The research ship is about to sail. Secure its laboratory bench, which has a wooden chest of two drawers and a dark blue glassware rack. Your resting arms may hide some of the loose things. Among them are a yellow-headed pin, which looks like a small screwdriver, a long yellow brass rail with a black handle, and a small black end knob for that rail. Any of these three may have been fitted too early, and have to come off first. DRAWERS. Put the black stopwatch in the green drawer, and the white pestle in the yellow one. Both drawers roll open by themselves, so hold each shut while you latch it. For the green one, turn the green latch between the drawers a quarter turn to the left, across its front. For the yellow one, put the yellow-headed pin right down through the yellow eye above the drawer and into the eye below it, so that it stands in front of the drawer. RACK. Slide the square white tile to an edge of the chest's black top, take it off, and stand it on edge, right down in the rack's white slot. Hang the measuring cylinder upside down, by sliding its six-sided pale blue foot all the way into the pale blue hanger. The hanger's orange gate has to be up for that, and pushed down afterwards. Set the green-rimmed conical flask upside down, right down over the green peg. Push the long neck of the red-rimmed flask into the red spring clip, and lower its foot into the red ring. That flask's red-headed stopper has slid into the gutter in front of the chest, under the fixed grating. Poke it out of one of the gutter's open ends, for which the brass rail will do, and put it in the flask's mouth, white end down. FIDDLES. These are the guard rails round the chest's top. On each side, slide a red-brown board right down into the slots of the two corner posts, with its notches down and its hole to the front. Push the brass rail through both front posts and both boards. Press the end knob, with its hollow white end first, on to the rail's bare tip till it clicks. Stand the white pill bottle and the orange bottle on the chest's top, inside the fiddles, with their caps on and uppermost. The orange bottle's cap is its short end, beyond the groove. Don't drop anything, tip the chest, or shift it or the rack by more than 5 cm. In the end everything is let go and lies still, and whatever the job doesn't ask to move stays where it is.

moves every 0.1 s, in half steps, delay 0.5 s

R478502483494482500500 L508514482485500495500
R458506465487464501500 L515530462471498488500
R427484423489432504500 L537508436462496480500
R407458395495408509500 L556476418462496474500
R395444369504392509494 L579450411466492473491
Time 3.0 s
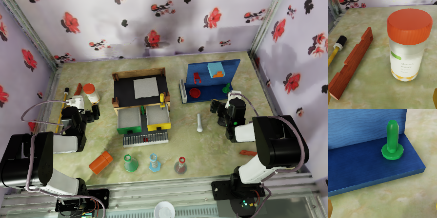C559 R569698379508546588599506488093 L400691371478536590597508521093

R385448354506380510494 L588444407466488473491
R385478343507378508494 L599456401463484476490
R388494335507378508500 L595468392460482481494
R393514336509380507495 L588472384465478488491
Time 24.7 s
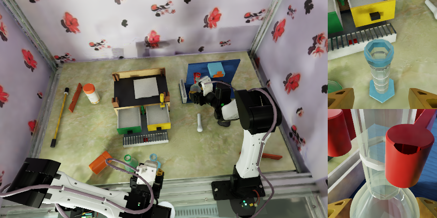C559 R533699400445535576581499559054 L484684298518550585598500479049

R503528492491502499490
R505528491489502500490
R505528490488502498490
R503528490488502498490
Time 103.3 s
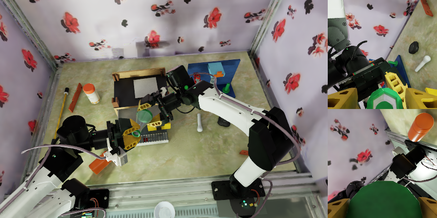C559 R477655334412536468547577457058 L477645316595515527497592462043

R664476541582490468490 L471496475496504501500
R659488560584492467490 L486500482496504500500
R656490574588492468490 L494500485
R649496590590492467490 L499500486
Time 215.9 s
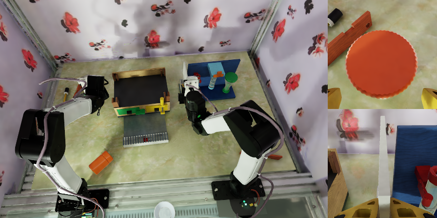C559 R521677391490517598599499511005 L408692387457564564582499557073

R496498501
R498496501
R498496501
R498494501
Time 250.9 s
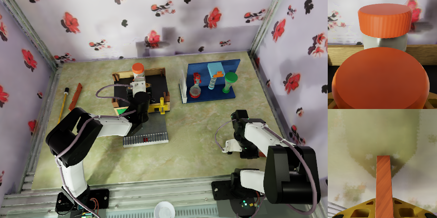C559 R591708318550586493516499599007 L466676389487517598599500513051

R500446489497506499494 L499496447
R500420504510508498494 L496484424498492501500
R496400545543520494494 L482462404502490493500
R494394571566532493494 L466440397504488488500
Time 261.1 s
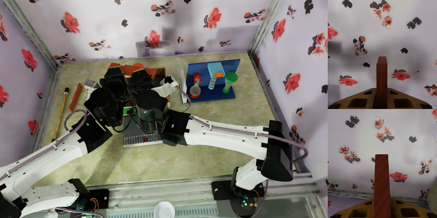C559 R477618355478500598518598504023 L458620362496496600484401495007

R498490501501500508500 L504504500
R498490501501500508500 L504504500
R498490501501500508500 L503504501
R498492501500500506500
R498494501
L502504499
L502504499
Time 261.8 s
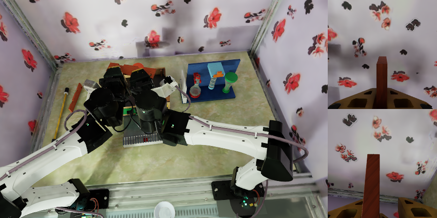C559 R477618355478500598518598504024 L458620362496496600484401495007

hold
hold
hold
hold
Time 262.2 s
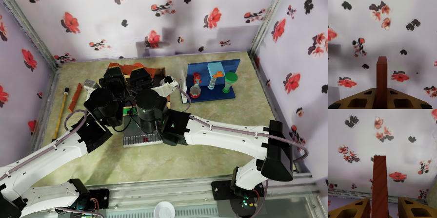C559 R477617355478499598515599504024 L458620362496496600484401495007

hold
hold
hold
R504500494502502499500 L503506503494504511494
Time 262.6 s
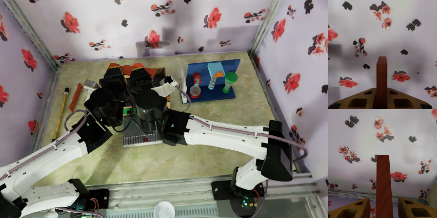C559 R477617356478499598515599504024 L458620362496496600484401495007

R508500486500504500500 L505512507486506525494
R515502468 L498514518478508547494
R520504451499506498500 L489510528471508567494
R522504436 L479520538462510588494
R531500432500502500500 L476530544453514600494
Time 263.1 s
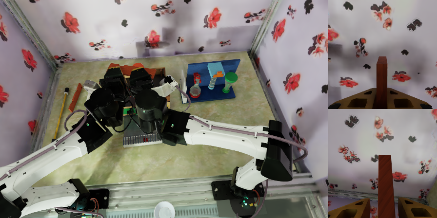C559 R477617356478499598515599504024 L458621362496497600484401496007

R540492448 L477542550447522607494
R540490465503504501500 L475546551444528608494
R534494482 L470554550438534606494
R527502492 L470560548435540603494
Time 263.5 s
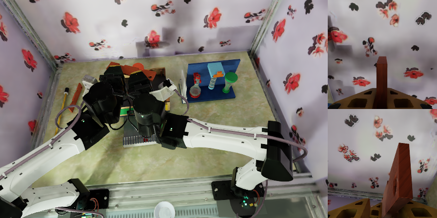C559 R476618351478500598516599504024 L457621365499504600500400504007

R524502495500504496500 L468574549431546598494
R524500495 L466584545426550591494
R524502495 L464598546423556582494
R524502495500504496500 L462606545420562574494
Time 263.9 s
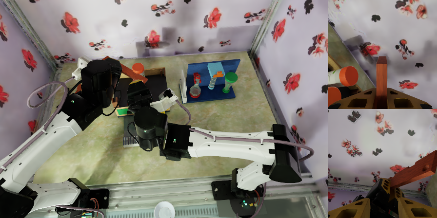C559 R477617343476499597514599504024 L451625373498528596545415526007

R520500496 L462616551423562560494
R514500497 L462622558427560550494
R506502500 L470618555443548535494
R502506499 L475610551460538524494
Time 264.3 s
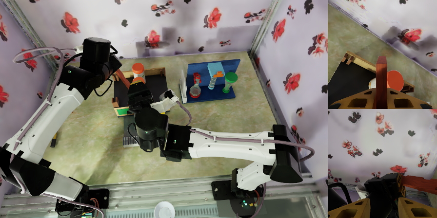C559 R477617343477499597513599505024 L445634383496557582581453536007

R498506501 L484582526475524514494
R498504501 L491550514488512509494
L495518510498508505494
L497512510500504504494
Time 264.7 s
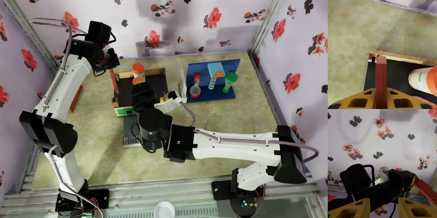C559 R480617342478498598514599505024 L439650396494581558596489525007

L497512510500504504494
L497512510500504504494
L497512510500504504494
L497512510500504504494
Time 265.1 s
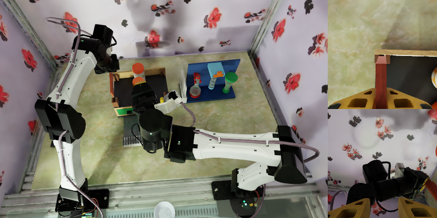C559 R480617342478499598515599505024 L436663399495588546599497516007

L497510510
L497510510
L497510510
L497508508
L498500505
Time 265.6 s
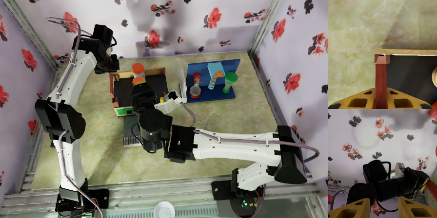C559 R480617342478499598515599505024 L436663399495588546599498515007

L497496503
L498494501
L498496501
L498496501
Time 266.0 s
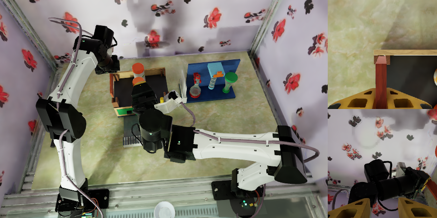C559 R480617342478499598515599505024 L436664400494589546599499514007

L500496500
L500496500
L500496500
L500496500
L500496500
L500496500
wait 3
L500496500
L500502500
L501508502
L499514503
L499520503
L499522498
L499522496
L499520496
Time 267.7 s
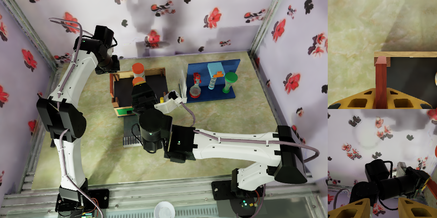C559 R480617342478499598515599505024 L436665400494589546599499514007

L498516494
L498508494
L498498494
L497494493
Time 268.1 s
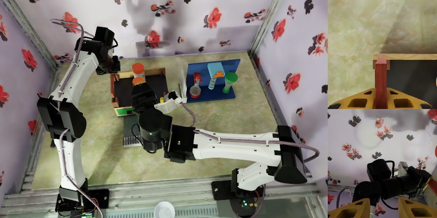C559 R480617342478499598515599505024 L436667401495589546599499514007

L499494492
L498494490
L498488490
L498482494
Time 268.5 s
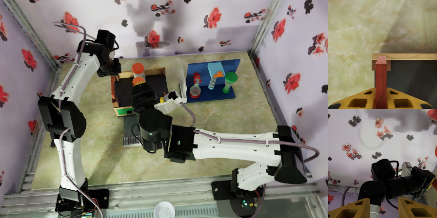C559 R480617342478499598515599505024 L436670401494589545599499514007

L499478496
L500484500
L500496500
L501510502
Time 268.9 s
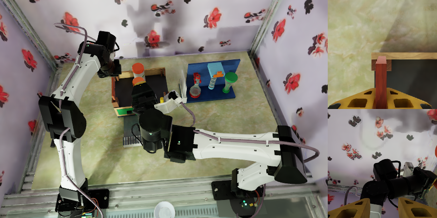C559 R480617342478499598515599505024 L436672401494590544599500514007

L501516502
L501522502
L500524500
L501522497496500501494
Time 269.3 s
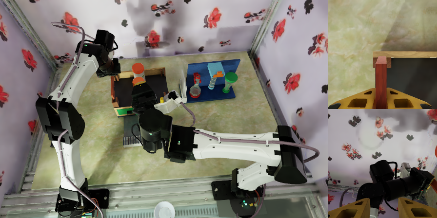C559 R480617342478499598515599505024 L436668400495588547599499514007

L501518497
L502508499497500499494
L502512495
L502514495496500500494
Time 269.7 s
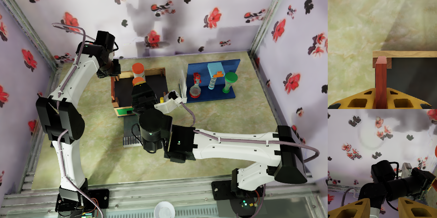C559 R480617342478499598515599505024 L436670400494589546599499514007

L503518492493500498494
L503520490493500498494
L503520490493500498494
L503518490493500498494
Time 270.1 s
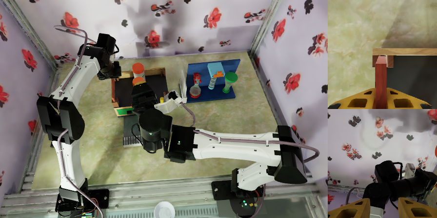C559 R480617342478499598515599505024 L436673400494589545599500514007

L503514490493500498494
L503514490493500498494
L503514490493500498494
L503514490493500498494
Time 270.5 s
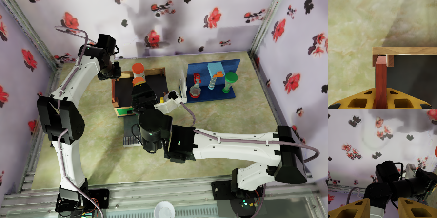C559 R480617342478499598515599505024 L436674400494590544599500514007

L503512490493500498494
L503512490493500498494
L503516490493500498494
L501520491491500499494
L501524491491500499494
L501526491489500500494
L502532493488500498494
L500536496487500499494
L502540499487500499494
L501544502485500500494
L501548504485500500494
L500548506484500498494
L500546506484500498494
L501544504484502498494
L501542504487502499494
L500542504487500499494
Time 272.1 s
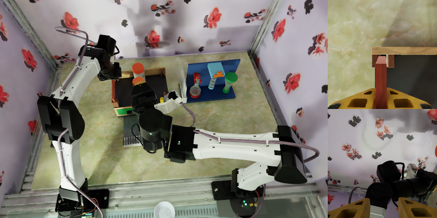C559 R480617342478499598515599505024 L436675400494590543599499514007

L500542506487500499494
L500542506487500501494
L500542504489500500494
L500540504491500499494
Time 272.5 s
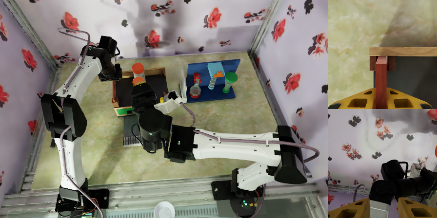C559 R480617342478499598515599505024 L436679400495592539599499514007

L500536504494500500494
L499536503494500500494
L499536503492500501494
L499536503491500499494
